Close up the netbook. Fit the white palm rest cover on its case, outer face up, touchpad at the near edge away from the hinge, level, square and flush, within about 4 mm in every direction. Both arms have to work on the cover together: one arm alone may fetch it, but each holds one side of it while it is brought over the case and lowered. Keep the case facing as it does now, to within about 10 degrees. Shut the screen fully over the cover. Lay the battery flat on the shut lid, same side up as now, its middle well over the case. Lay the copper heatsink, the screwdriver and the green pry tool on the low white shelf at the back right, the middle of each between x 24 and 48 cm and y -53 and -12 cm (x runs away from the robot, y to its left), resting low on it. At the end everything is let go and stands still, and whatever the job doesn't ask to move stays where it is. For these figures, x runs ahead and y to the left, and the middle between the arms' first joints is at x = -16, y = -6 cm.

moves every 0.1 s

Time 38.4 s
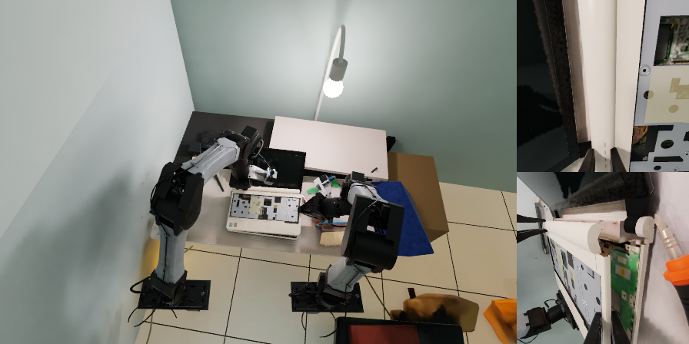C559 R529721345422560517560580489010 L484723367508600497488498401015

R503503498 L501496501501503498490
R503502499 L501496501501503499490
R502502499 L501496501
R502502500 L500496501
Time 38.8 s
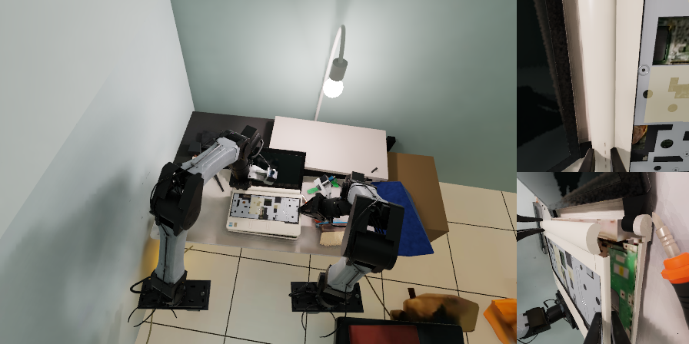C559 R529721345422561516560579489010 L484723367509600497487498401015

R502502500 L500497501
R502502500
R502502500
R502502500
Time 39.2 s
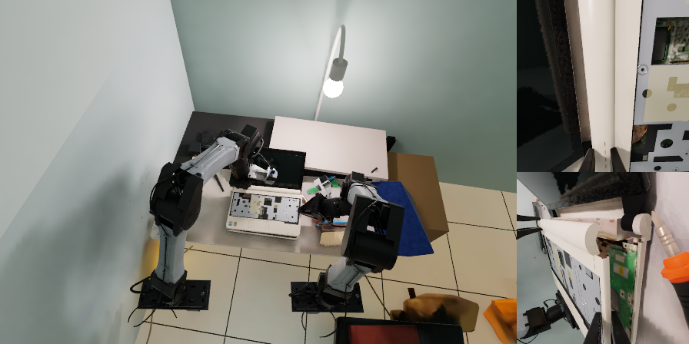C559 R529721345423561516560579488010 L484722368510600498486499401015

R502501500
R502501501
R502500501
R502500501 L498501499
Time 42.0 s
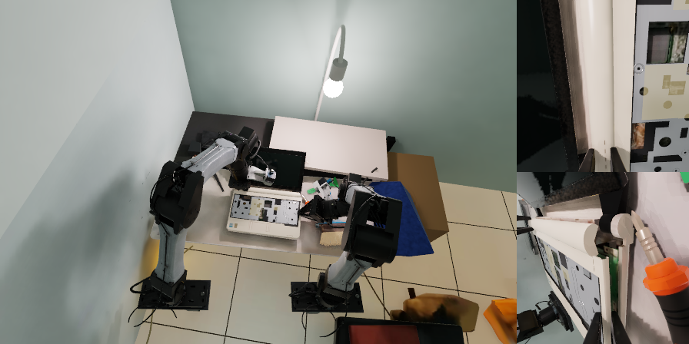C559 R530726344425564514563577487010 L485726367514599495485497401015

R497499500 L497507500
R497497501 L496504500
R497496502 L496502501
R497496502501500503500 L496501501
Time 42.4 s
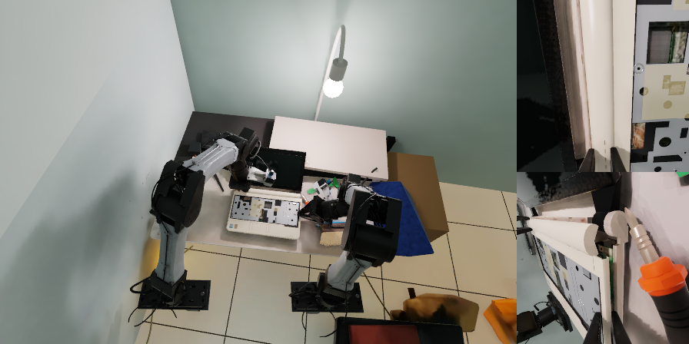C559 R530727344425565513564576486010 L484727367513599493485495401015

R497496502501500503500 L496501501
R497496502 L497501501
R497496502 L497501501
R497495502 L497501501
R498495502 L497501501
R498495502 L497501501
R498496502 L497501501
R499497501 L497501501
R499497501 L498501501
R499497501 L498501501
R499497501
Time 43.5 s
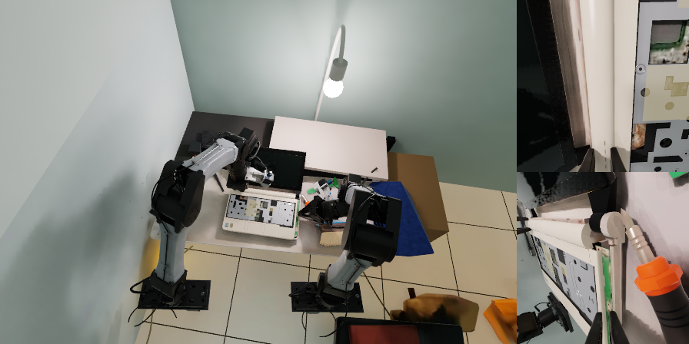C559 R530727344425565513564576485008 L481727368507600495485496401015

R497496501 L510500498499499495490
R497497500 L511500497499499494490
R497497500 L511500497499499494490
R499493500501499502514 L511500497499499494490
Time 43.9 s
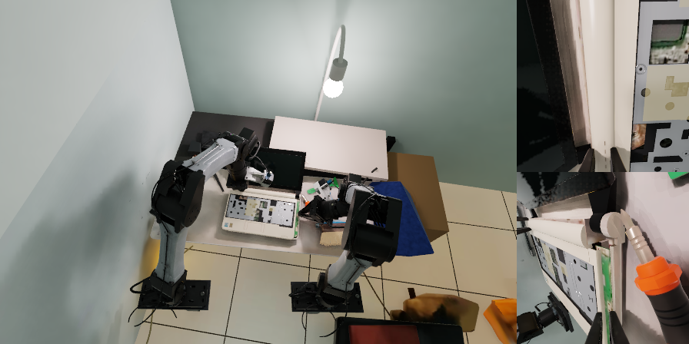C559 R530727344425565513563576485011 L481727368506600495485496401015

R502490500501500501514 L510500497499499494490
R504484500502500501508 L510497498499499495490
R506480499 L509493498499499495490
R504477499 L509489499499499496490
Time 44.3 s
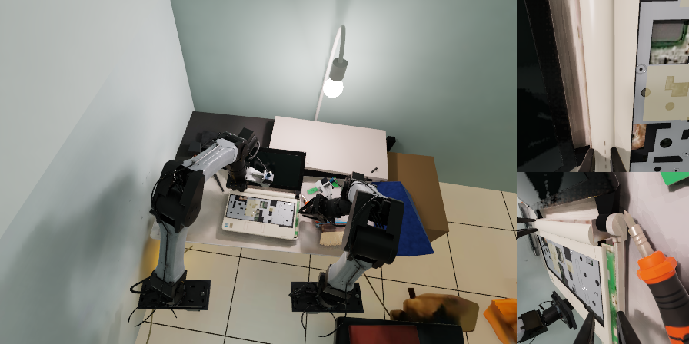C559 R532724345425565513563576484021 L481727368507600495485496401015

R502477499503499501500 L509485499500500496490
R500482497 L509483499500500496490
R499487497 L510482501500500495490
R499491498 L510483502501500495490
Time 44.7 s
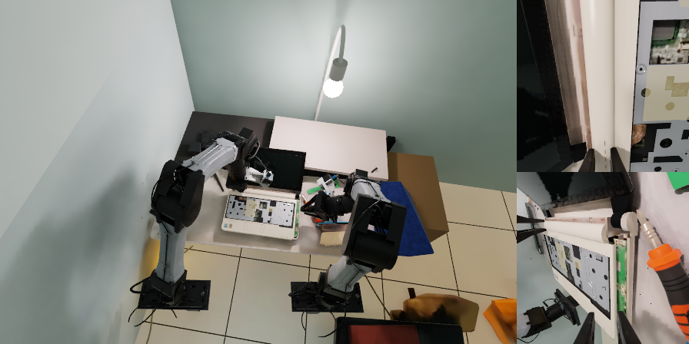C559 R532720344425565513563576484021 L480726367506600494486495401015

R499493499 L511485502501500495490
R499494500 L510487501501500495490
R499494501503499500500 L511487501501500495490
R500494501503499500500 L511487502502500495490
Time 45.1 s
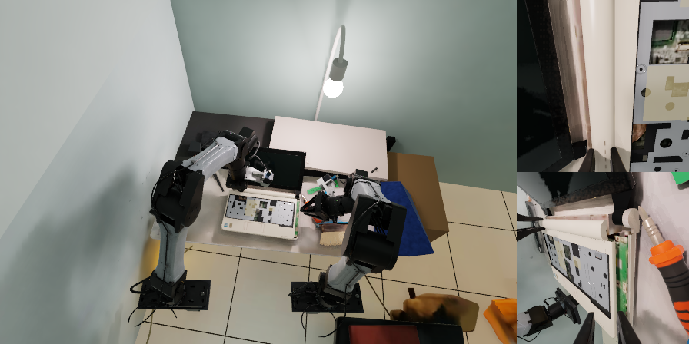C559 R532719344425565513563576484021 L481726367506600494486495401015

R500495501 L510488502501500495490
R500497501 L508490501501500495490
L507492500501500496490
L504494499
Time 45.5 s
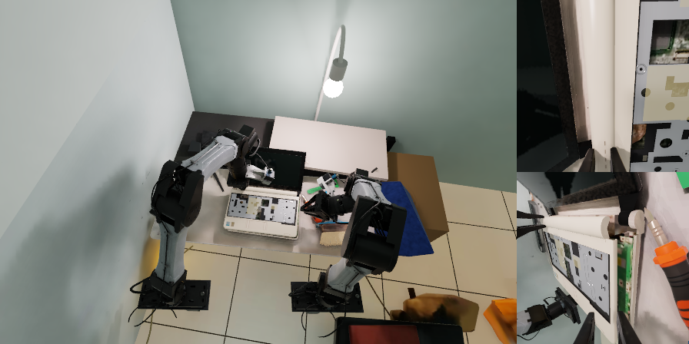C559 R532718344425564513563577486021 L482724368509599494487495401015

L503494500
L502495500
L501498500
hold
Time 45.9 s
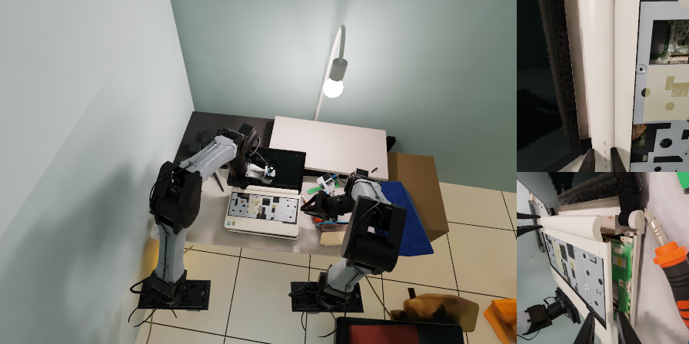C559 R532718344425564513563577486021 L483722368511599495486497401015

hold
L499502500
L499502500
L499502500
L499502500
L499502500
L499502499
L499502499
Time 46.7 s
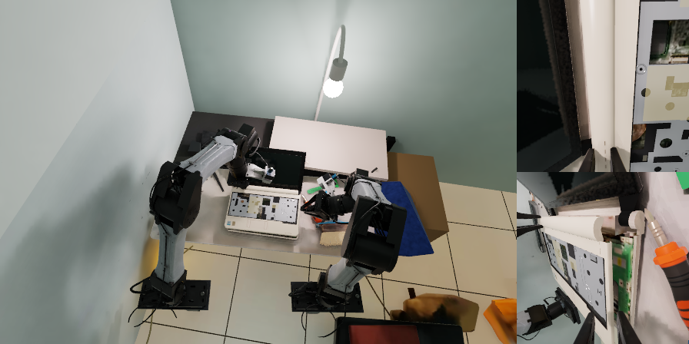C559 R532718344425564513563577486021 L483723368511599495486497401015

hold
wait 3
R496503501
R492506502
R489509503
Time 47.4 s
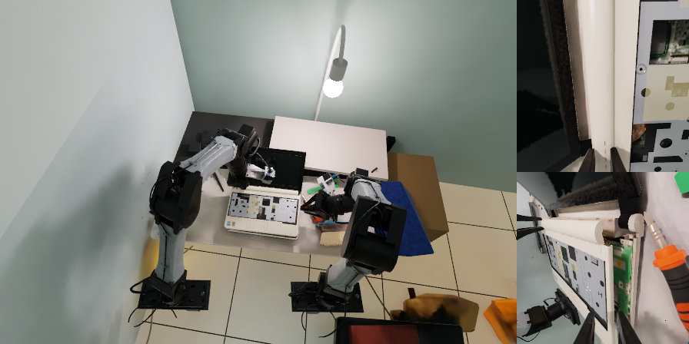C559 R532718345425564514563576486021 L483723368511599495486497401015

R486512502
R487512500
R489512500
R492509501
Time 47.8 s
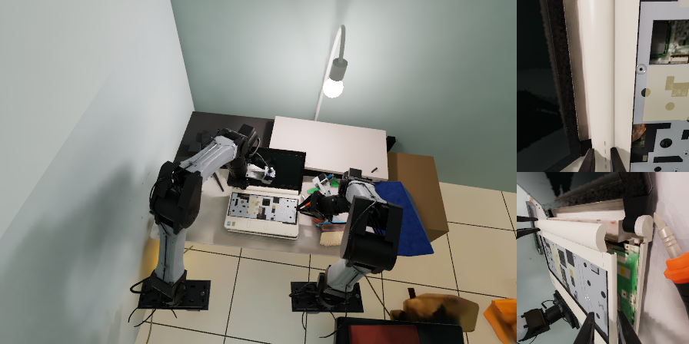C559 R529721345425565514563576487021 L483723368511599495486497401015

R493508500
R494506499
R495506498
R495505497
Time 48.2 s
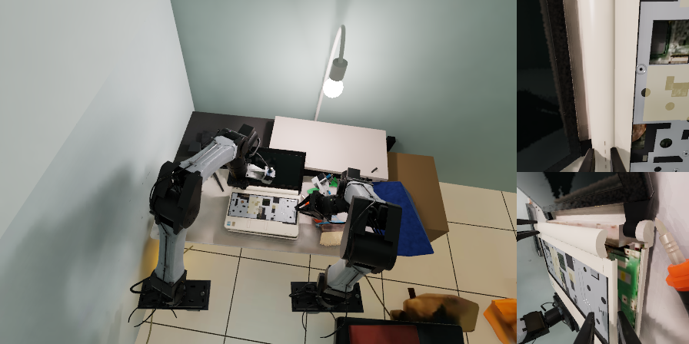C559 R528721346425565515563576487021 L483723368511599495486497401015

R495505497
R495505496
R496504496
R498503498
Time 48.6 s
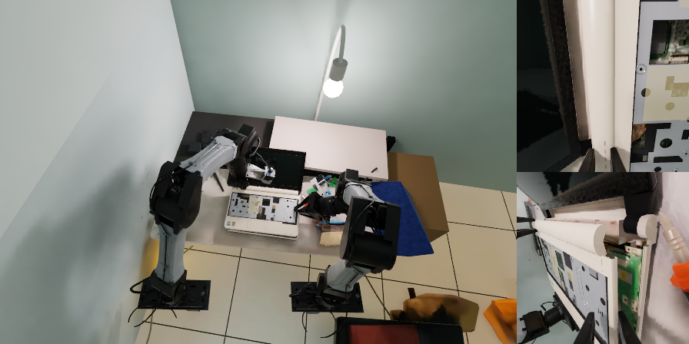C559 R527722345425564514563577486021 L483723368511599495486497401015

hold
hold
hold
hold
hold
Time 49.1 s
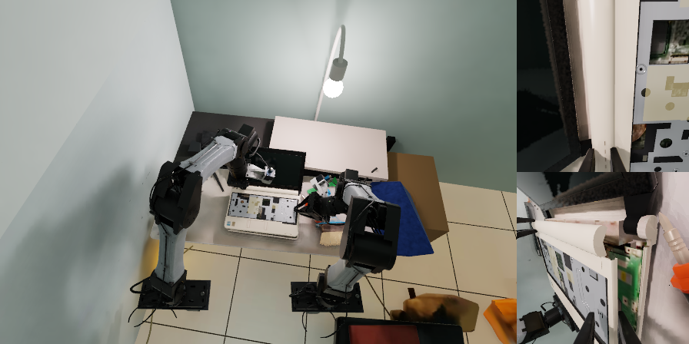C559 R527722345425564514563577486021 L483723368511599495486497401015

R499502499499500500488
R498504499499500500488
R498502500500500501493
R497500501
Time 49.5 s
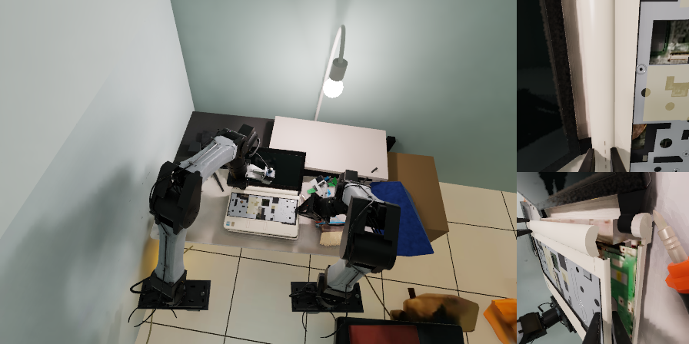C559 R527723345426565514564576486011 L482723368510599495486496401015

R497499501
R497499501
R498499501
R498499501
R498499501
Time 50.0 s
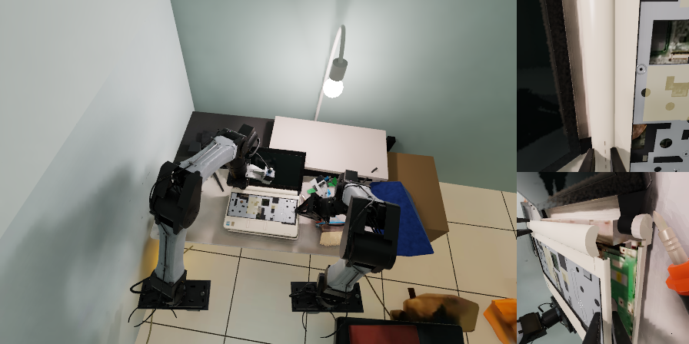C559 R527723345425565514564576486011 L482723368510599495486497401015

R498499501
R498499500
R498498500
R498498500 L502500500
R498498500
R499498500 L502500500
R499498500
R499498500 L502500500
R499498500 L502501500
L503502500
R499499500 L503504499
L503506499499500498490
R500501500 L503508498
R501502500 L504509498
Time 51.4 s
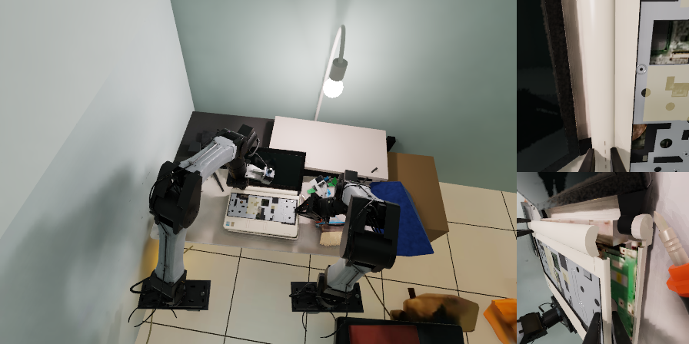C559 R527724345425565514563576486011 L482723368510599495487496401015

R501503499 L504509498
R502503500 L505509498
R502503500 L505509498499501498490
R503503500 L506509499
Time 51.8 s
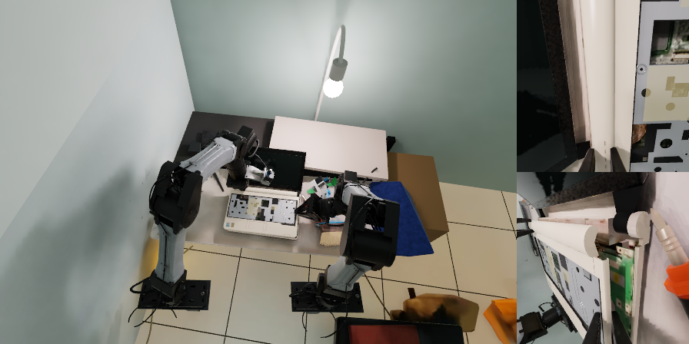C559 R527725345425565513563576485011 L482725367510599495487496401015

R503503500 L506508499
R503503500 L506508499
R503503500 L505508499
R503503499 L505507498
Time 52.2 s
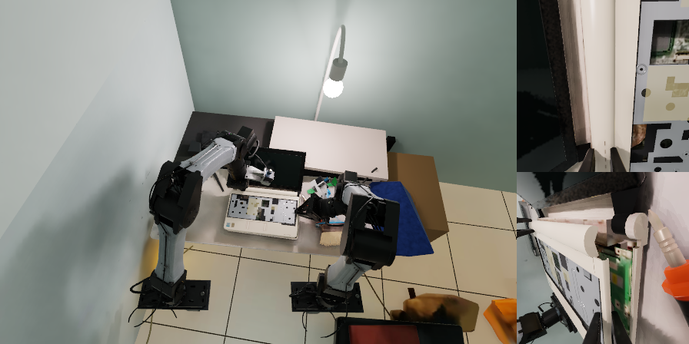C559 R527725345425565513563576485011 L482725367511599495487497401015

R503502499 L505507498
R503502499 L505506498
R503502500 L505506499
R502502499 L504505498
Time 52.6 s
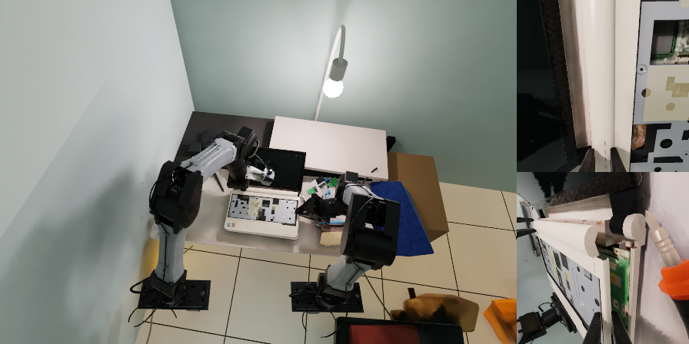C559 R528725345425564514563576485011 L483726367512599495486497401015

R501502499 L503505498
L502503498
L501501499
hold
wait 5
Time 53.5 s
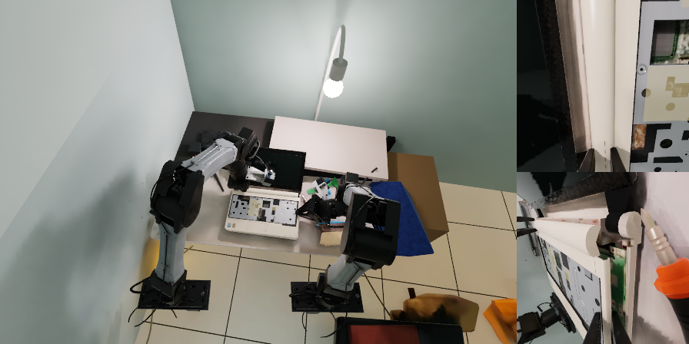C559 R528726345425564514563577486010 L483726367512599494486496401015

R501499500500500500518
R501499500500500500518
R506499499500500499511
R511500498 L494498501
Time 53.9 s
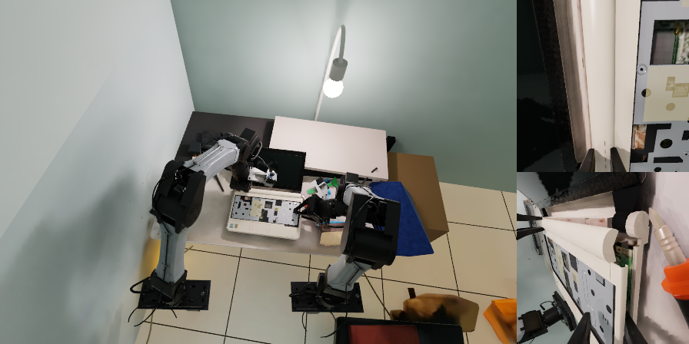C559 R527725345423562514561578487028 L485727367514599494485496401015

R516498497 L493498501
R521496497499500497500 L493498502
R521494497498500496500 L492499502501499503490
R519493495497499496500 L493499502502499504490
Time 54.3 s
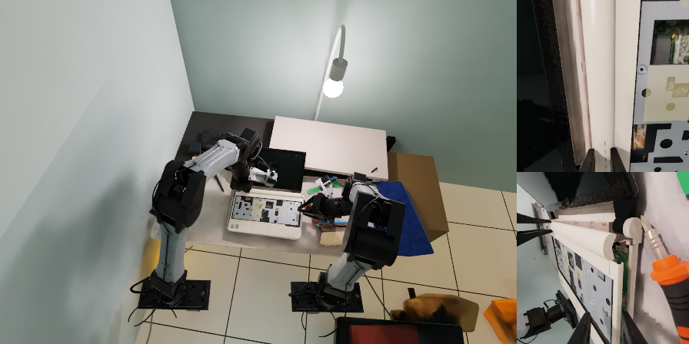C559 R531722345422561516559580488028 L486727367515599494485496401015

R513496494497499496500 L494500502502499504490
R510500493496499495500 L495501502503500505490
R508504494496499495500 L495501502503500505490
R508504495497500495500 L496501501503500504490
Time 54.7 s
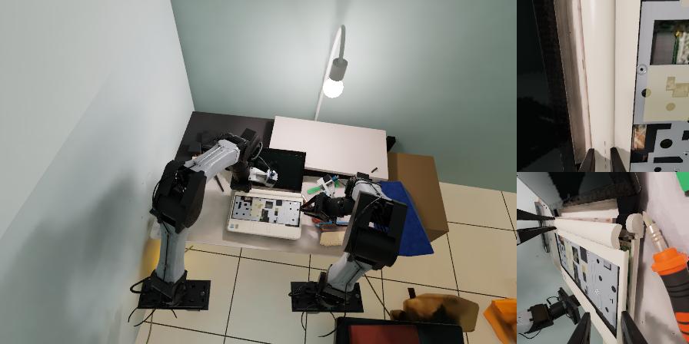C559 R532720344421560515559580488028 L486727367513599494486496401015

R509505497497500495500 L496501501502500504490
R509505497497500494500 L495501502502500503490
R508505498498500495500 L496500503502500503490
R507505498498500495500 L496500503502500503490
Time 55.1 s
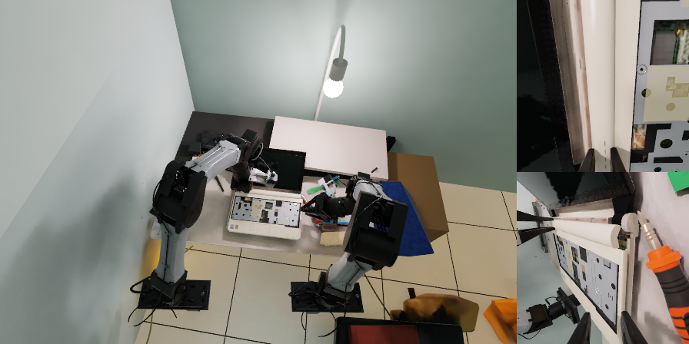C559 R533720344423562515560579487028 L485728367512599495486496401015

R505504498498500496500 L497499503
R503503499 L498499502
hold
hold
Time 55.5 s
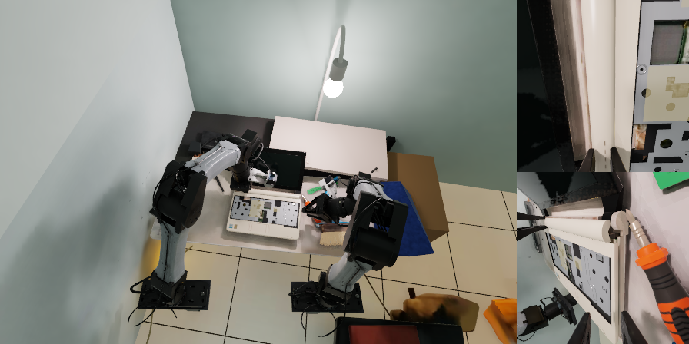C559 R534721344425564513563577486028 L484728367510599496486497401015

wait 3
L500499502
L499499503
L498499504
L498500504
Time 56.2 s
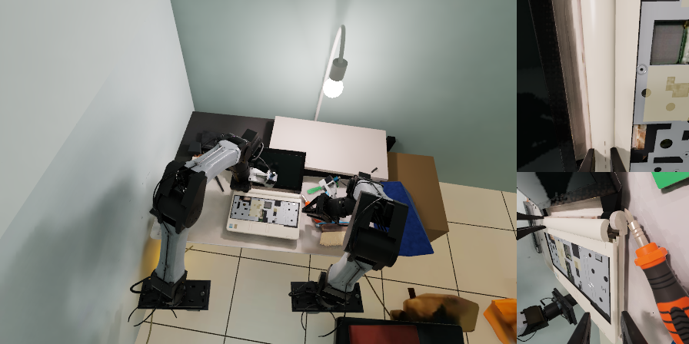C559 R534721344425564513563576485028 L484728367509599496486497401015

L498501503
L498502503
L499503503
L499503503
L499503503
L499503503
L499503503
L499503503
L499501502
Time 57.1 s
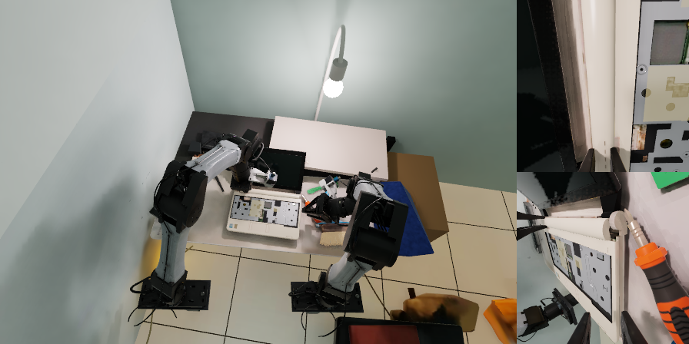C559 R534721344425564514563576485028 L485728367509599496486497401015

L498501502
L499501502
L499501502
L499501502
hold
hold
hold
hold
hold
hold
hold
hold
hold
hold
L499501500
hold
L499502500
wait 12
L499501500
L499501501
L499501501500499500490
L499501502
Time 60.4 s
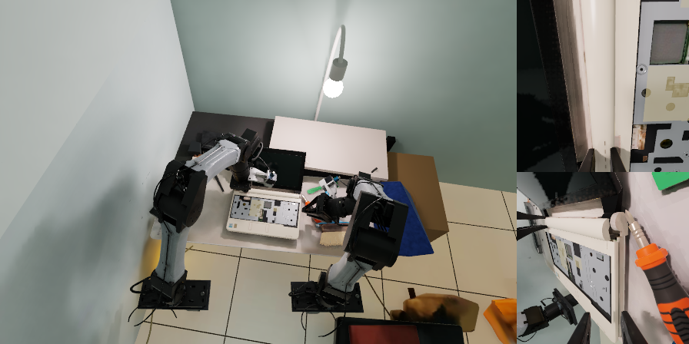C559 R534721344425564514563577485028 L484728368510599495486497401015

L499502501
L499502501
L500502501
L500502501
L500502501
L500502501
L500502501
L500502501
L500502501
L500502501
L500502501
L500502501
L500502501
L500502501
L500502501
R500491500502496498540 L500502501500499500514
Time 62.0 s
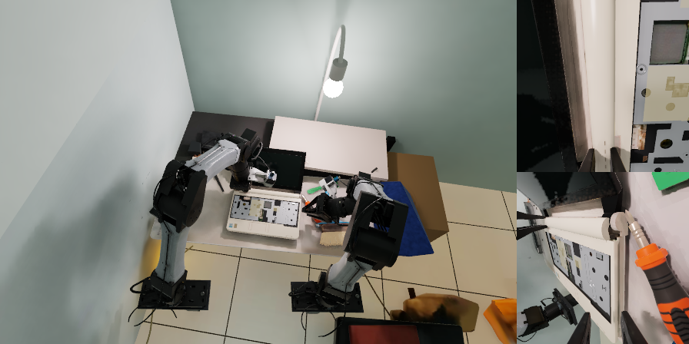C559 R534721344425564514563577486037 L484728368511599495486497401015

R499481502503493497540 L500502501500499500513
R499476505506485491521 L497491502500499500510
R497476505508477487500 L495478498499498501500
R494482509509471483500 L475475502501487502500
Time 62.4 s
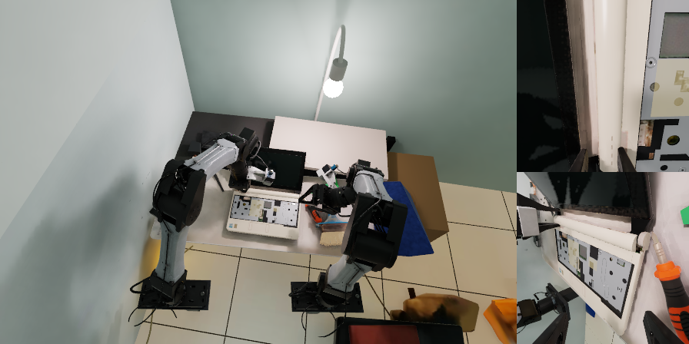C559 R533713349428568511569572503067 L482728369510599496488497401027

R493488512509468480500 L458473507502476502500
R492494519508467479500 L443472509504466502500
R493500524506467478500 L438470510506460502500
R495502527506467477500 L440469512507459501500
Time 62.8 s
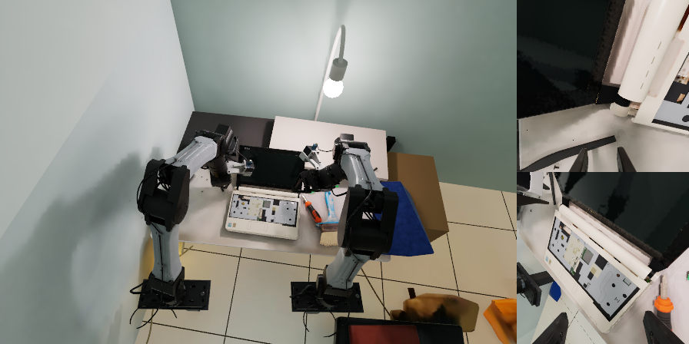C559 R528707359440580500574556537067 L462727373505600499522498402027

R496502528507467477500 L444469512508459500500
R497501528507467477500 L445471511508459501500
R497501529507467476500 L445472510507459501500
R498502529507467476500 L447472510507459501500
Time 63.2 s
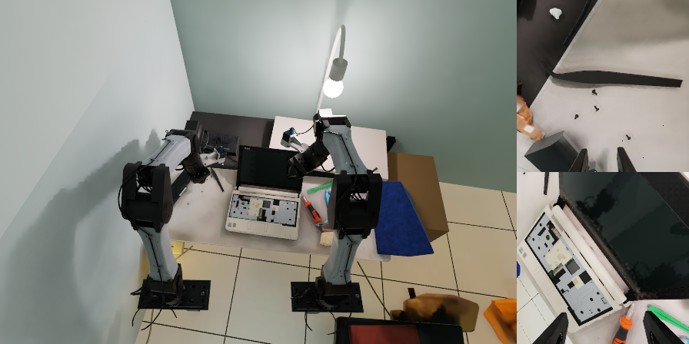C559 R523703372458591497566533567067 L440726377501600505561504421027

R498502529507466475500 L449473511507460501500
R500502529507466475500 L462477509507467501500
R500502530508466475500 L475480508507473501500
R502505528507468475500 L492480507507484500500
